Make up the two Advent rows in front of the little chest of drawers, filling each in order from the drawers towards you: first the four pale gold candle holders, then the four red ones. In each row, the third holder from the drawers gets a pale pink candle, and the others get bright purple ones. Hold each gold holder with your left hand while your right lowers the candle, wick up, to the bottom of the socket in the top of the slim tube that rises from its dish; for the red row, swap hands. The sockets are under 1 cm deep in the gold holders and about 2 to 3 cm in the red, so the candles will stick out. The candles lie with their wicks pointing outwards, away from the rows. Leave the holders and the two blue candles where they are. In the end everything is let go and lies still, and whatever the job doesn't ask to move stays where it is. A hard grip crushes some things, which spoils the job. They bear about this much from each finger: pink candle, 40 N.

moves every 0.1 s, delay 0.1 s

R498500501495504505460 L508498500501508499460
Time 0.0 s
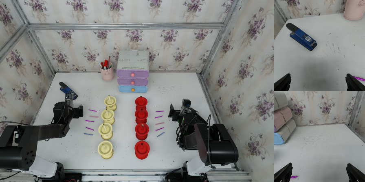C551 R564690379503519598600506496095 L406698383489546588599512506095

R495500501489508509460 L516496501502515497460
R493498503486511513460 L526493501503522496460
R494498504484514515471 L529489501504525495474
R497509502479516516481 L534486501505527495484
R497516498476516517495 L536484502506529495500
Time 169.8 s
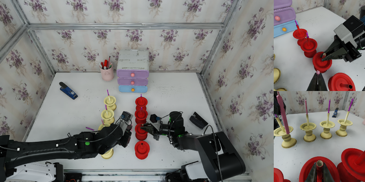C551 R507691344406525524525501597011 L495671334556549567578495438004

L515486502510509494500
L514485503510508494500
L513485503510508494500
L512484502509507494500
L510482502508505493500
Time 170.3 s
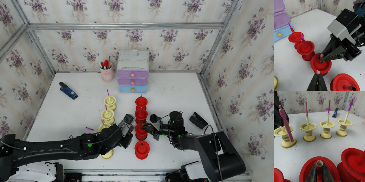C551 R507691344406525524525501597011 L498674334561545565573501431004

L509480501506504493500
L508479501505503493500
L507480501505502493500
L507480501504502493500
L506480501504502493500
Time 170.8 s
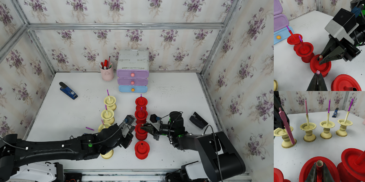C551 R507691344406525524525501597011 L499674335563543565571503429004

L505483501503501494500
L504485500503501495500
L502488500502500496500
L501491500501500497500
L500493499
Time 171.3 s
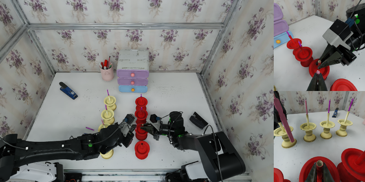C551 R507691344406525524525501597011 L500671335565539565570501429004

L500495499
L500497499
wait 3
R500500500 L504499504
R500499500 L508499508
L513499512
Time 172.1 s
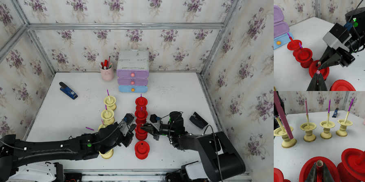C551 R507691344406525524525501597011 L500669335566537565570501429004

L516503515
L512507512
L511507511
L511506510
L512505511
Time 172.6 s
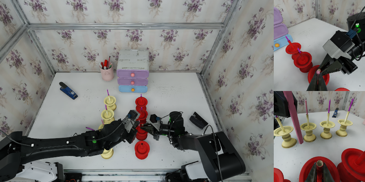C551 R507691344406525524525501597011 L504669339566537565571500429004

L510506509
L508508508
L508509507
L508510508
L507510507
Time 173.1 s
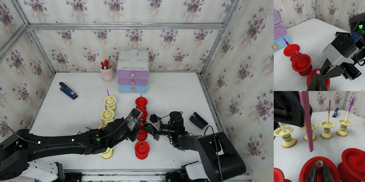C551 R507691344406525524525501597011 L507670341566537565570500429004

L505507506
L504505505
L503504504
L503505504
L503506504
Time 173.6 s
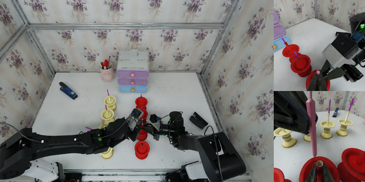C551 R507691344406525524525501597011 L508671341566537565570500429004

L503506504
L502505503
L501503502
L501500501
hold
